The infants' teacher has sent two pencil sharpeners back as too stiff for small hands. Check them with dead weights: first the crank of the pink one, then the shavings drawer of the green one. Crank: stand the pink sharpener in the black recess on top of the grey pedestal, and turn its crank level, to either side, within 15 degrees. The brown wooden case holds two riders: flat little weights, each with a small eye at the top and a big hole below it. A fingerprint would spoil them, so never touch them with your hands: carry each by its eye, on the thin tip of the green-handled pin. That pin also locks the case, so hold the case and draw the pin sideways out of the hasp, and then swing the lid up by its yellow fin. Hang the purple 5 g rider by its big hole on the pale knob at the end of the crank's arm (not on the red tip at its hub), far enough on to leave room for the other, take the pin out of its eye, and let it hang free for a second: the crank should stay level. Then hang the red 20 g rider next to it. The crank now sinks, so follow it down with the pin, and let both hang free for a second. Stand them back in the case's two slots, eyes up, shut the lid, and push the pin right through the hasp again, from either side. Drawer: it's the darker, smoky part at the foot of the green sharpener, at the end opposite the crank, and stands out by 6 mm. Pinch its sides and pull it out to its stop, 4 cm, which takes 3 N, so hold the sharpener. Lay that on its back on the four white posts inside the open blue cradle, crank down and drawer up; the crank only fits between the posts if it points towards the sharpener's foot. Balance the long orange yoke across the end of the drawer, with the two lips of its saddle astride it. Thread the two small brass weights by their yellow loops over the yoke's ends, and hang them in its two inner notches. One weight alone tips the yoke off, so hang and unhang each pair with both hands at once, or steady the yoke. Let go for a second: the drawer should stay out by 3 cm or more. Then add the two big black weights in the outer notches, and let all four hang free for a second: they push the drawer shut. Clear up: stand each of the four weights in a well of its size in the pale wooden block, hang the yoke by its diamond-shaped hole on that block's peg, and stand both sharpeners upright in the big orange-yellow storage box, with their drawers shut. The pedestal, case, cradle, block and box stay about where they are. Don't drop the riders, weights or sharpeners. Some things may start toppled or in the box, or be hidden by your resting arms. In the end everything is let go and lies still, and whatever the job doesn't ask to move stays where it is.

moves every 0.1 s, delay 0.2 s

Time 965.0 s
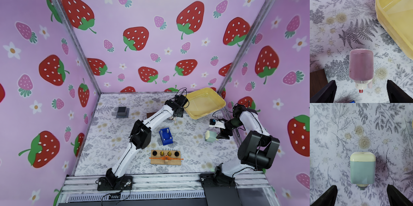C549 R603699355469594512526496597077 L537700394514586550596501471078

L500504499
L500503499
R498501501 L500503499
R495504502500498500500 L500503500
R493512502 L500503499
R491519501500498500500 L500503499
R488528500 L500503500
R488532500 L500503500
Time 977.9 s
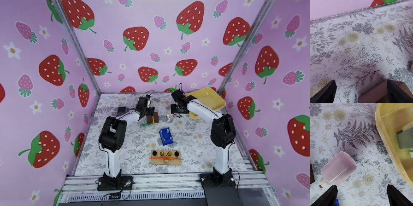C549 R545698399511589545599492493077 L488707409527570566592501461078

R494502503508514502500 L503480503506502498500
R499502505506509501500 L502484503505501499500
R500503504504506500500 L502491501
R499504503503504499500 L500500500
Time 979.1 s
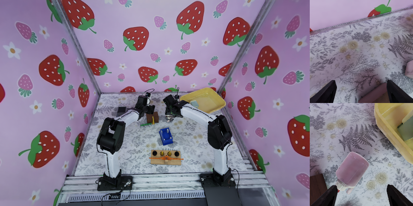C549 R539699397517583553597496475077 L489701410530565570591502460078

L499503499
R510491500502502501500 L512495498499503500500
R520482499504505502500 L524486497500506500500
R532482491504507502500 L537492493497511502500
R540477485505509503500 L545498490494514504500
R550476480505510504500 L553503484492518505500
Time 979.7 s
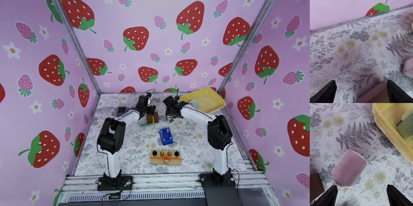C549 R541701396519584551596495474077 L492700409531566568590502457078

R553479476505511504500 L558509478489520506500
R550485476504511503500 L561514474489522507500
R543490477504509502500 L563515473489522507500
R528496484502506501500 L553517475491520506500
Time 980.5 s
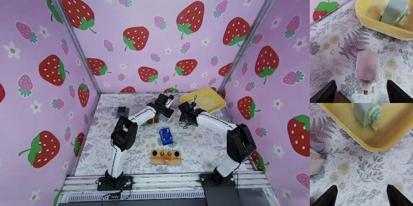C549 R565701381527584547591494460077 L526700399547575546568503427078

R504490502503501502500 L503505498497503501500
R504490501503501502500 L503504500498502500500
R504490501502501502500 L503504500
R504491501 L503504500
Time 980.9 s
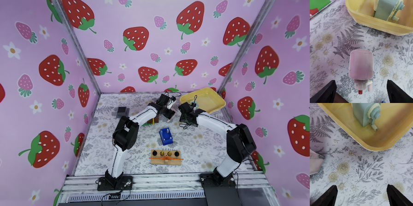C549 R565701381527584547591494459077 L527701397548577542564502424078

R502493501 L503504500
R500496500 L502503500
hold
hold
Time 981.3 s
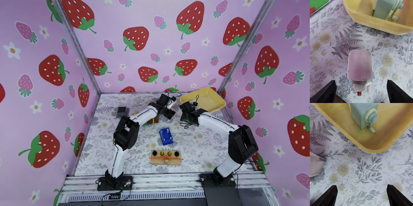C549 R566699381527583549591496458077 L528702397548578541564501423078

hold
hold
hold
hold
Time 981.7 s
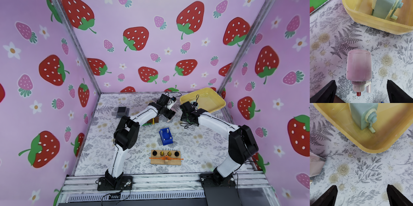C549 R566699381527583549591496458077 L528702396548578540563501423078

hold
hold
R499498501
R499498501
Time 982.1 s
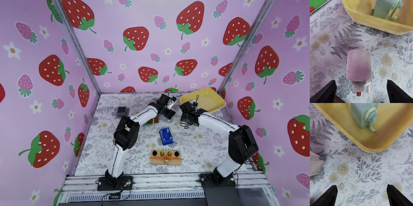C549 R566699381526584548591496458077 L528702396548578540563501423078

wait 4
L501502503
L501504506501499500500
L504512509
L506519511
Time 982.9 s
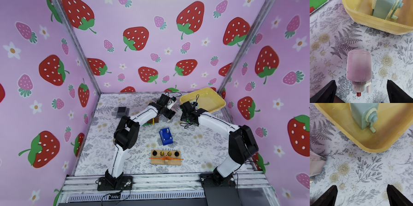C549 R566699381526584548591496458077 L529702397548578540563501423078

L509523514
L511524516
L511520515
L511515514503499499500
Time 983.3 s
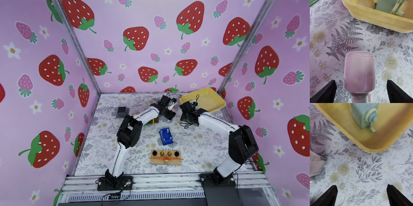C549 R566699381526584548591496458077 L530710399547579539563500423078

L509508511
L507502509503499499500
L504498507
L503497505
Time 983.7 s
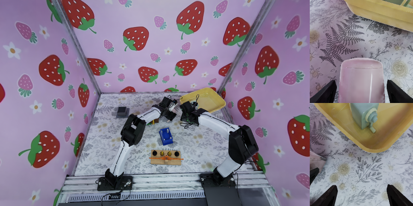C549 R566699381526584548591496458077 L532716402547579539563500423078

L502497504502499499493
L501499503502499500493
L501499503501499500486
L501499503501499500486
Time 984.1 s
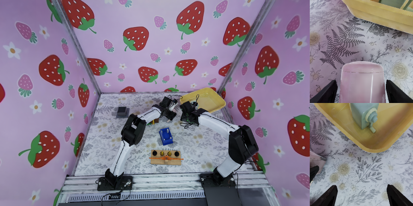C549 R566699381526584548591496458077 L533716403548578540563501423074

L501499503501499500486
L500500501501499500486
L500500501501499500486
L500500501501499500486
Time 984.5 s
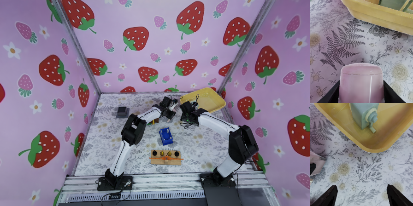C549 R566699381526584548591496458077 L533716403548578540563501423056

L500500501500499500493
L500500501500499500493
L500500500500499500493
hold
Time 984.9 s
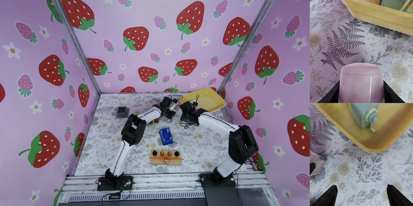C549 R566699381526584548591496458077 L533716403548578540563501423055

hold
hold
R498498495500499499500 L500492500501500499490
R496495490499498499500 L500483499
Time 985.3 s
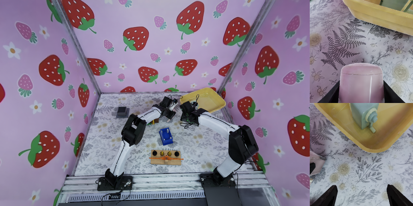C549 R566699381526584548591496458077 L533716403547578541564501423055

R500486482 L502470499502498498490
R502480474 L505457499503496497490
R508475471 L511462498501490499490
R514474470499502498500 L518469497499485499490
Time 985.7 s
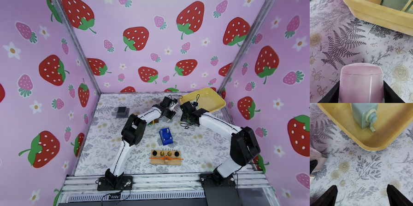C549 R566696378525583549591497459077 L533715403546579541565502424055

R514484476498502498500 L523471497499481498490
R511492482498502497500 L522482495498479498490
R507500489498502497500 L511498495496481500490
R504504493498502497500 L502506497496484501490
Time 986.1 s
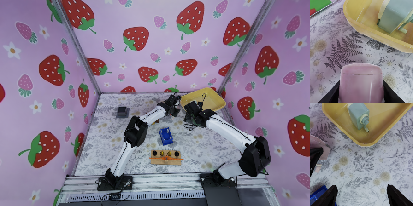C549 R568686371523583551591499459077 L541706403542577548574502433055

R503504496498501497500 L496510500498488501490
R502504497 L493510503499492500490
R501503498 L495502505501495499490
R501503499 L498498505502497498490
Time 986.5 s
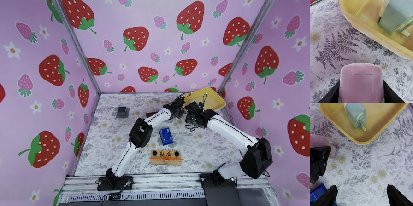C549 R570686369525583549591498459077 L545711401534579550582501442055

R501503499 L499496505502498498490
R501503499 L499495504502498498490
R501503500 L499496503
R500503500 L498497502
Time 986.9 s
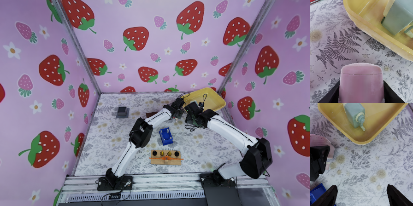C549 R570686369526583549591497458077 L545711401533579552583501445055

R500503500 L498497502
R500503500 L498497501
R500503500 L499494502
R499502500 L499493502
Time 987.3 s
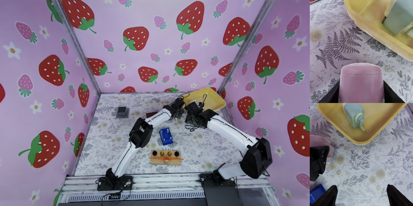C549 R570686369526583549591496458077 L545712401533579552584501445055

L500493502
L500493502
L499493501
L499494501
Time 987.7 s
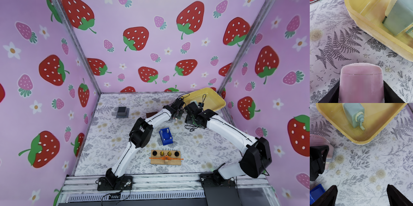C549 R570686369527583549591495458077 L544712402533579552584501446055

L499494501
L500495501
L500496501
L501499500
L501502500
L501506500
L500509499
L501509500
L501509500
L502506501
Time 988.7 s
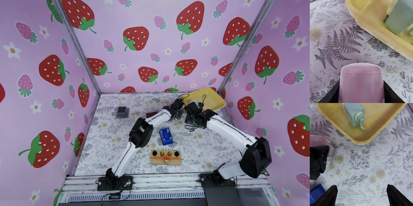C549 R570686369527583549591495458077 L544714402533578553584501446055

L501507500
L501506500
L500507499
L500505499499501501525
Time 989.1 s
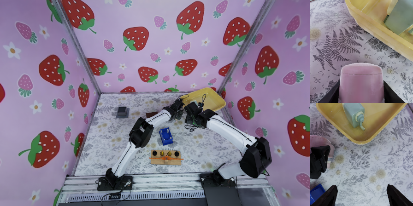C549 R570686369527583549591495458077 L545715402534578553584501446055

L500505499499501501525
L500506499499501501516
L499507497
L498508497
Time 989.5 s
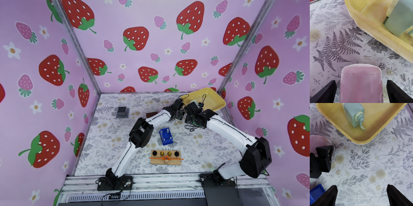C549 R570686369527583549591495458077 L545715403534577554584500446078

L498508497
L498508497
L498507497
L499507497
L499507497
L499507497
L499506498
L500505498
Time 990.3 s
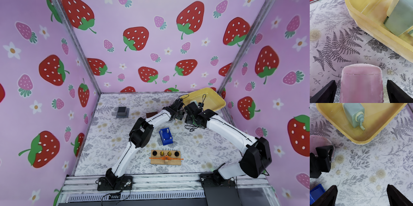C549 R570686369527583549591495458077 L545715402534577554584500446078

L500505498
L500504499
L500504499
L500504499
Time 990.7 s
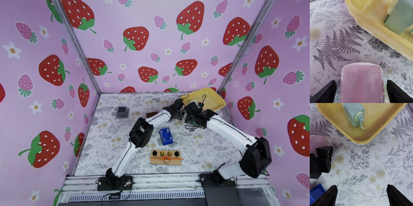C549 R570686369527583549591495458077 L545715402534578553584501446078

L500504499
L500504499
L500504500
L500503500
L500503500
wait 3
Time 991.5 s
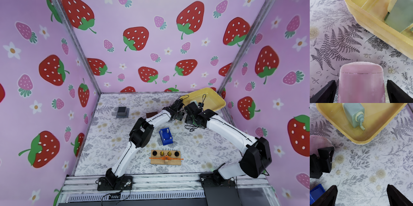C549 R570686369527583549591495458077 L545716402534578553584501445078

L499484499502499499500
L498469497503499497500
L494461492503499497500
L492450488503499497500
L488435488505499496500
L485426489506498495500
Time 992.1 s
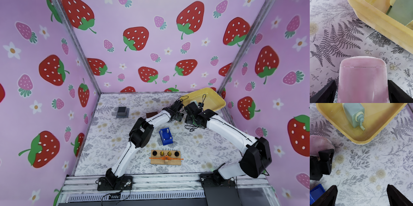C549 R570686369527583549591495458077 L543717400532580551584501445078

R495508506499501500500 L471428496506496495500
R489516513498501499500 L459433503506495495500
R476521527498502499500 L445442512507493495500
R466521537501503500500 L438449517509494495500
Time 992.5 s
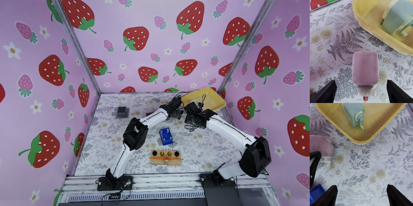C549 R569688370527584547591494458077 L538702397534577554584500446078

R455520548503505501500 L435460519510495495500
R452521553504507500500 L437466521512497494500
R455520552504508500500 L441486523511498495500
R461520546503508499500 L443503526511498495500
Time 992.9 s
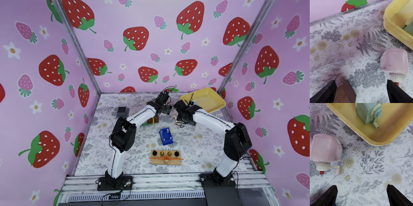C549 R557697381529585544590491457077 L515695402529576559589501455078

R476505531504507500500 L454509523511499495500
R487490520505506501500 L464506521512500494500
R498487507504504500500 L486491517514502494500
R503490502502503499500 L502483514515504494500
